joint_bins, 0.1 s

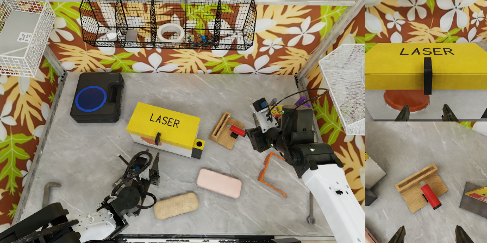R joints 5 77 64 -36 -11 -19, 366 -241 202, 62 24 -75, 44 -90 7, 54. L joints -51 93 15 72 -35 -4, 297 92 139, 96 -26 -9, -27 -96 0, 35. Camera 66 -2 834, 46 -1 -89, 1 -100 1

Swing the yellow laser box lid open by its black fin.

129 131 133 124 128 128 148 128 128 128 128 128 128 94
